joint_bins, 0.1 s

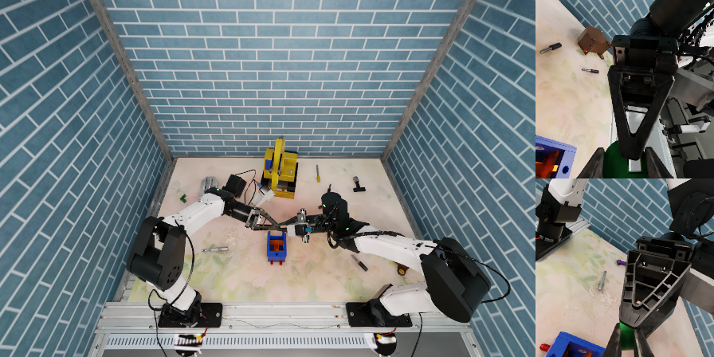R joints 37 80 38 21 -51 -53, 218 17 211, 2 97 -22, 81 12 58, 12. L joints -23 94 62 -41 76 16, 225 34 208, -31 -92 -22, -60 1 80, 35. Camera -130 62 874, 64 -1 -77, 0 -100 1

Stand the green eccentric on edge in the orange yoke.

128 128 128 128 128 128 0 128 128 128 128 128 128 76
